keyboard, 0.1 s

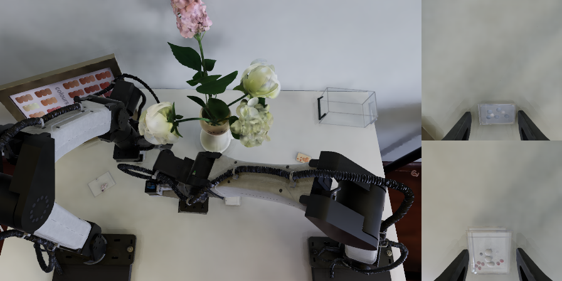R -52 767 149, -18 98 0, 4 1 100, 53. L -200 778 278, 9 100 0, -1 0 -100, 53. Camera 791, 0 93 37, 100 0 0

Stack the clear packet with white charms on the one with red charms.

R> d2 r6 z25 L> r1 x23
